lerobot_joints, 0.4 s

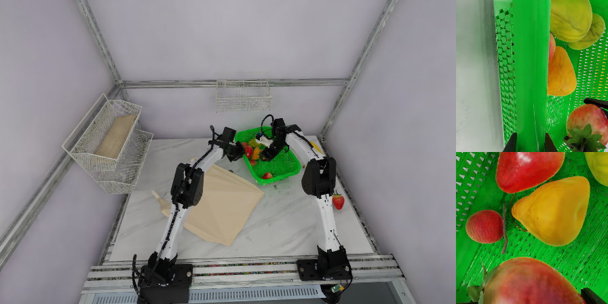R joints 12 141 133 -66 -11 -32, 527 -161 85, 23 25 -94, 72 -70 -1, 71. L joints -26 141 124 -32 22 -56, 533 -31 96, 37 -60 -71, 20 -69 69, 18. Camera -123 75 860, 66 -2 -75, -3 -100 0
{"right_j1.pos": 12.0, "right_j2.pos": 140.8, "right_j3.pos": 132.9, "right_j4.pos": -65.8, "right_j5.pos": -11.0, "right_j6.pos": -32.3, "right_grip.pos": 76, "left_j1.pos": -26.4, "left_j2.pos": 141.1, "left_j3.pos": 123.9, "left_j4.pos": -32.3, "left_j5.pos": 21.9, "left_j6.pos": -55.8, "left_grip.pos": 19}

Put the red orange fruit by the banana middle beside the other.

{"right_j1.pos": 11.5, "right_j2.pos": 138.2, "right_j3.pos": 137.9, "right_j4.pos": -72.4, "right_j5.pos": -12.2, "right_j6.pos": -33.0, "right_grip.pos": 72, "left_j1.pos": -26.4, "left_j2.pos": 141.1, "left_j3.pos": 123.9, "left_j4.pos": -32.3, "left_j5.pos": 21.9, "left_j6.pos": -55.8, "left_grip.pos": 15}
